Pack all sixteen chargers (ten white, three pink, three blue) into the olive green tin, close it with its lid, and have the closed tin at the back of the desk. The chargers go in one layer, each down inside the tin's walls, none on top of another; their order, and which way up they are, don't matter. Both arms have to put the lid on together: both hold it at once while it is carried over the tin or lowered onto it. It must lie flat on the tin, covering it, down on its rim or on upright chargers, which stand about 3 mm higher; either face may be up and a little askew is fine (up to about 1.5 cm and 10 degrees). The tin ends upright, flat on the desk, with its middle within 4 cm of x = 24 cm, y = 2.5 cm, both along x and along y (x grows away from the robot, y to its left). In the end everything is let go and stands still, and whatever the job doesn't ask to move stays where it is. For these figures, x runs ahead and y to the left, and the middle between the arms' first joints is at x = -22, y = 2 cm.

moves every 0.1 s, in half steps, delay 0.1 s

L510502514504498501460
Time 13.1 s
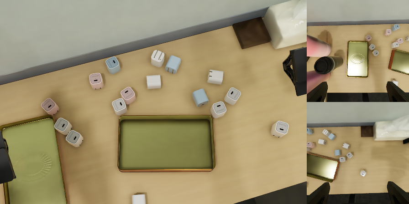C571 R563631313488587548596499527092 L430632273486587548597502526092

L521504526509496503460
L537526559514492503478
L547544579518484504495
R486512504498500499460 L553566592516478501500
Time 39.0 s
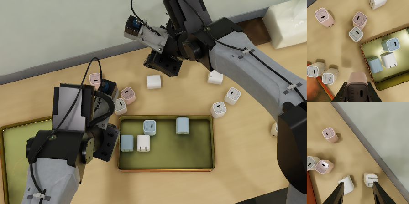C571 R496687344447581524535495593047 L473686293512593533595499468029

R509526529494504511500 L558506442500440500490
R504546501492502506500 L535506455500448500490
R500550487489500502500 L504520476501460503490
R505554480485498499500 L494536487501474504490
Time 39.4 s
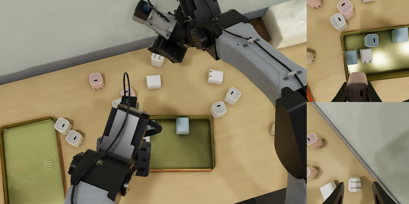C571 R498688352444578529539495592047 L485687285506594534600497491029

R506546483487498500500 L488536492500484506490
R505536485489498501500 L490532492498492506490
R503532484489498501500 L492528491496496505490
R503530484489498501500 L492524491496498505490
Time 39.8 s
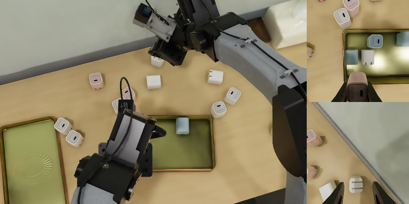C571 R498690351444579527539496592047 L485689285503594535600497499029

R505530485489498501500 L492520491498500506490
R505530485491498501500 L492518491498500506490
R503528486491498501500 L491518489498500506490
R503516492 L494512492
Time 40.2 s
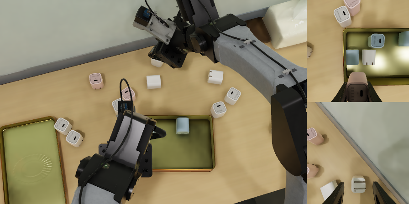C571 R498693350444579525538499592047 L485691284502594535600498500029

R501504498 L497506497
hold
R504498501
hold
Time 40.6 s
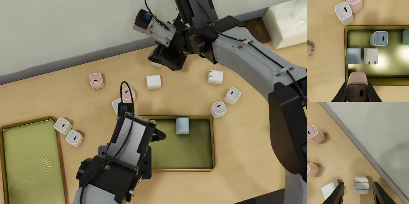C571 R498694349443579523538501593047 L484692284501594535600499500029

hold
hold
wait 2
R503512503501502498500 L501524503
R507526504501504498500 L505548504
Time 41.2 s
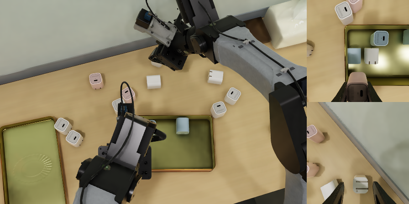C571 R498694349443579523538501592047 L484692284501594535600499500029

R506536506 L501562498
R505544504 L498562493495500502490
R506546502 L498542493
R504542501 L498528495
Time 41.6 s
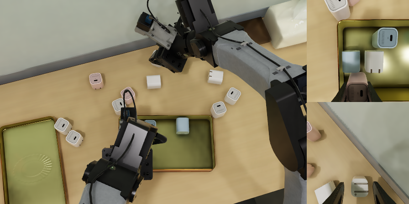C571 R499699350443579524539500592047 L485702284501594535600499500029

R504532501 L497514497
R503524503 L498508499
R503516503 L502494507503500499514
R503512503 L504482514505500498507
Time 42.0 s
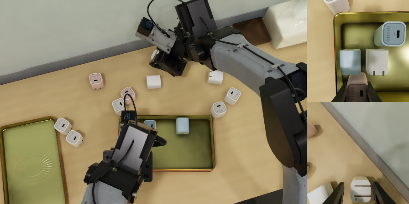C571 R499703349443579523539501592047 L484704284501594535600500499031

R501496511504504499473 L504482514
R499482516506504502473 L504482514
R499482515506502500487 L504482514
R499484515504502499492 L504482512
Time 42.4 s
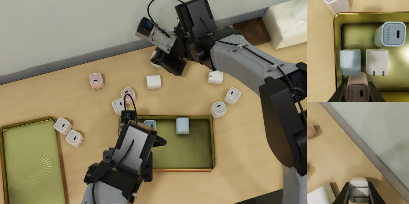C571 R499703350443579524539500592029 L484704284501594535600500499036

R497484514506502500492 L504482512
R497484514506502500492 L504484512
R498484512 L501470504
R499484515 L499458497503500497500
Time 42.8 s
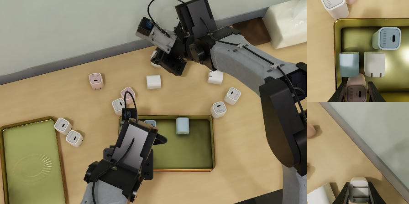C571 R499703350443579524539501592029 L485703285501593536600499499036

R499462515506502500490 L501438503505500498500
R497440514508502501490 L505426510505500498500
R497412514508502503490 L487442521501486498506
R498384512509502503490 L463464527496470499506
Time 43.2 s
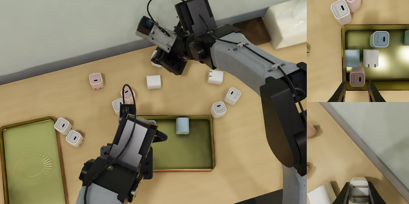C571 R499702349444580522539502592029 L485693285501593536600499500037

R498392482511496504490 L421480539491440497500
R500414451509490503490 L390492549485416495500
R501442392506478502490 L375502556486400493500
R501470344501466498490 L374508558486394491500
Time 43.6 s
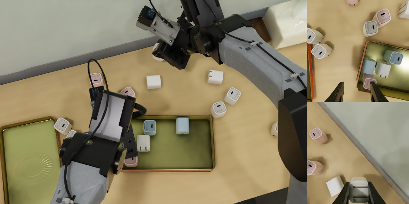C571 R500689346444579524539500592029 L472687291493595530596498529041

R491482317500456500490 L375514556487392489500
R483480315503452503490 L376518555490392486500
R487484316504452506490 L401520542493410489500
R489490316502452505490 L426518530495430490500
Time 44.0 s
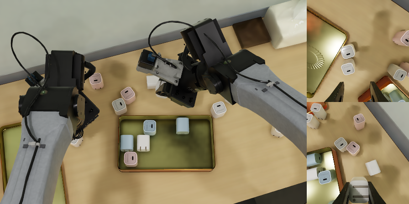C571 R501687319442580513522501598029 L452687301485597516566498575041

R492494349502460505490 L465536509494456494500
R493494384502468505490 L487556494493476496500
R496514433499480502490 L498558489491486495500
R496532463497488501490 L498556480489492496500
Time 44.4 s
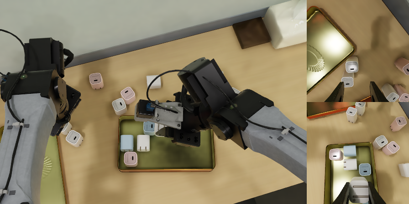C571 R500686297440580503504499600029 L445689305484598514548496587041

R496534480497492501490 L499550478489494496500
R499532478496492499490 L499542478489494496500
R499524478494492498490 L498538480489496496500
R496516480496492501490 L498536480489496496500
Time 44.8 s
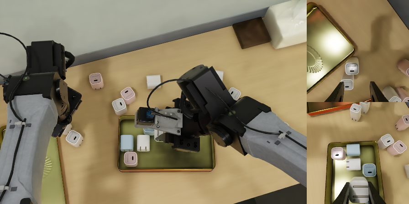C571 R500689296439580503503499600029 L445691305484598513547496588041

R496512482497492501490 L498536480489496496500
R496512480497492501490 L500536481489496496500
R496512480496492501490 L499532485491496497500
R496512480496492501490 L501518492494498498500
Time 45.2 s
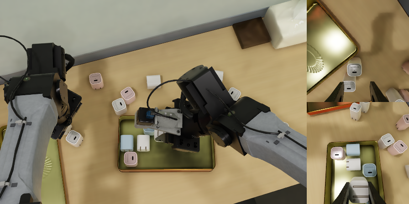C571 R500690296439579503503499600029 L445694303485598510546498589041

R497508484497494501490 L501506496
R499506489 L500500500
R500502494
hold
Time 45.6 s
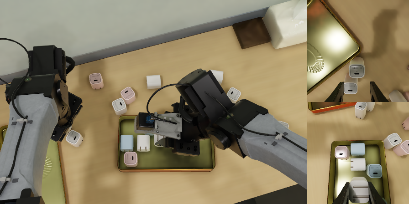C571 R500691293439579500500500600029 L445695302485599508546500589041

hold
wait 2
R496508499 L497518501
R493516496 L492538504
R495532496 L494550498
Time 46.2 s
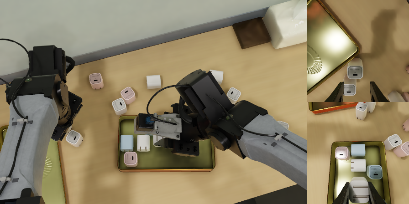C571 R499691293438579500499499600029 L445696303485598510546498589041

R499546497 L496552492
R503552499495502496490 L499538491
R504548499495502496490 L501526492
R504536499 L499514496
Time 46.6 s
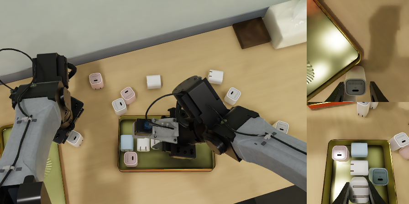C571 R498698293438578500498499600029 L444704303485598509545499589041

R504524499 L499510496
R504514499 L499496504502500501479
R504510501 L498484512506500502479
R497496508500502500514 L498484512506500502491
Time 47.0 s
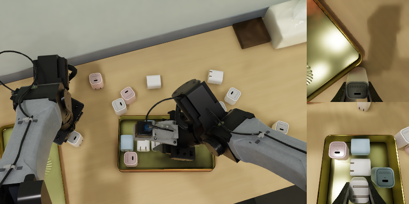C571 R498701293438579499498499600029 L444705303485598509545499589030

R494484513503502503507 L498484512506500502492
R494484513 L499484510506500502492
R494484513 L498484512506500502492
R494484513 L499484510
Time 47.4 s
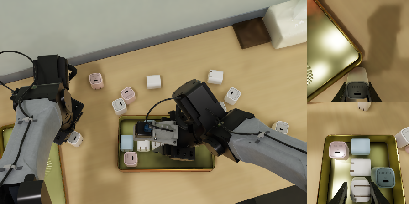C571 R498701293438579499498499600036 L444705303485598509545499589029

R494484513 L499484510
R494484513 L499464508506500502490
R494486513 L500444506508500503490
R496470511 L499414508508502503490
R499454510505502504500 L497394514509502503490
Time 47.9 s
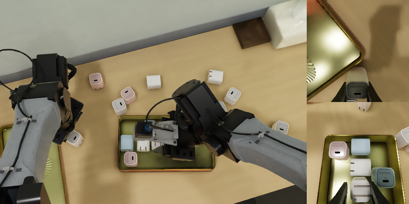C571 R498701293438579499498500600036 L445700302485599507545500589029

R496436511505502504500 L498416518510502501490
R493424514505502504500 L497450514509502503490
R491438539503502497511 L524476485499516502490
R494454561502500488511 L549482462493532502490
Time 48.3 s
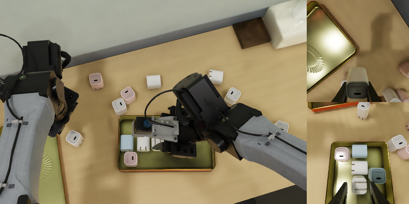C571 R498692293438579499498500600039 L444691304485598512545496589029

R495474608503496478506 L597476445495562502490
R499494645505494468500 L638474435497588503490
R500508671511492462500 L659482432497604501490
R503514676514490460500 L659490430497608501490
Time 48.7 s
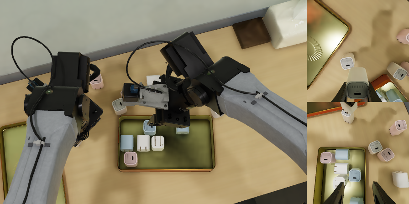C571 R495686309448585495497504600046 L460687297487598515569498572029

R507518646516490465500 L656500429497610501490
R511520616514492471500 L654506428497610503490
R520538560508494477500 L623506438497592503490
R520556528503496484500 L592506449497572503490
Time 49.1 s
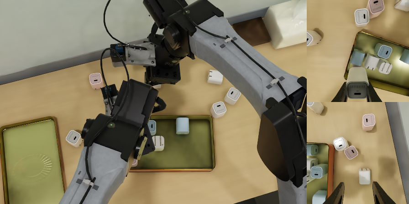C571 R493687330461592496493501600046 L486686287497598520597498525029

R524558510500498487500 L545522467495544502490
R521554505499500489500 L520538479493526502490
R525550500496502488500 L504538482493514502490
R524544498496502488500 L501534484493510502490
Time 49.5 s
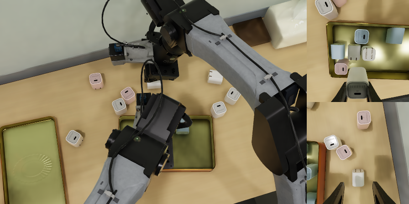C571 R493689332462593498491498600046 L494688284501598521600498504029

R523538500495502490500 L501528484490508503490
R523538500495502490500 L501524484490508503490
R522536499495502490500 L503522484490508503490
R522536499495502490500 L503522484493508502490
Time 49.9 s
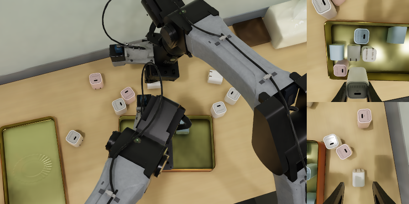C571 R494690332463593498491498600046 L494690284501598521600498504029

R519532500497502490500 L503520484493508502490
R513520500498502493500 L501520484490508503490
R506508502 L503516486493508502490
L502512488495506502490
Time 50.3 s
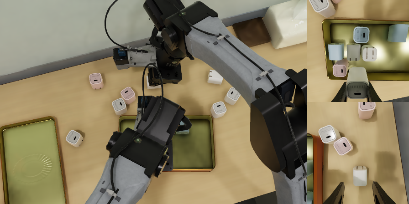C571 R496695332467594497492501600046 L494691283501598519600499502029

L501506492
hold
hold
hold
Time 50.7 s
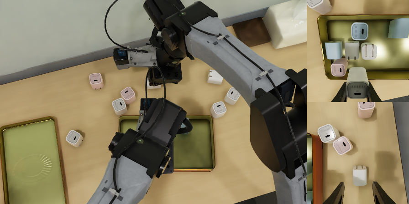C571 R496695332467594497492501600046 L495692282500598518600500500029

R501522504 L502524501
R504544508 L504548499
R506558502 L504560499
R508560494 L501558498
R504542493 L500538500
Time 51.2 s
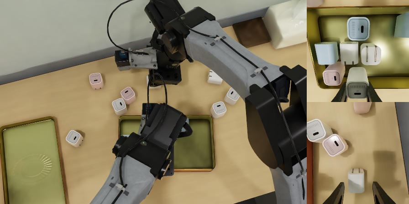C571 R496701334467594498492500600046 L495700282500599517600500499029

R503526492 L500526500
R501512496 L501512503
R501506496 L501506504
R497490503503498503474 L504492512505498498514
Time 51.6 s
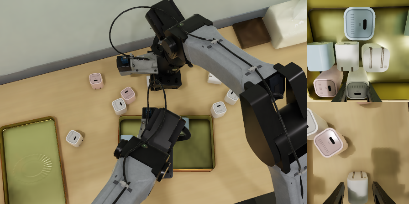C571 R497706333467594497492500600046 L495704281500599516600500499029

R493478508505498504474 L509482518508498496507
R494478506505498504487 L509482518508498496500
R494478506505498504492 L509482518508498496500
R494478506505498504492 L509482518508498496500
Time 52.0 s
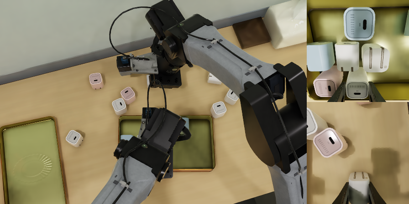C571 R497706333467594497492500600029 L495704281500599516600500499036

R494478506505498504492 L509482518508498494500
R494478506 L509484518508498496500
R494480506 L507484515506498496500
R493458508505500504490 L503470510506498496500
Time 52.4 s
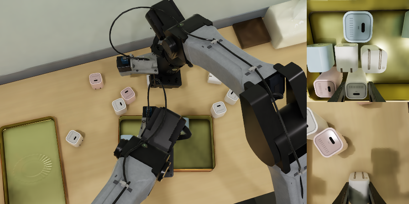C571 R497706333467594497491500600029 L495703282501598518600500499036

R493438508505500504490 L500458500506498496500
R493408508507500504490 L500438500
R492386510508500507490 L502426507
R499402496508514507490 L485444507503504499512
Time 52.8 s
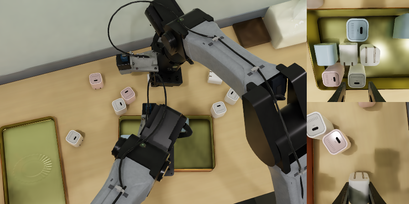C571 R497701332468595495491502600029 L495697282501598519600499499036

R506426481508530507490 L460470501501508503512
R523450451502560505490 L426482506503520503506
R538468426495584502490 L402484521508530503500
R542476415491602501490 L389492521509538503500
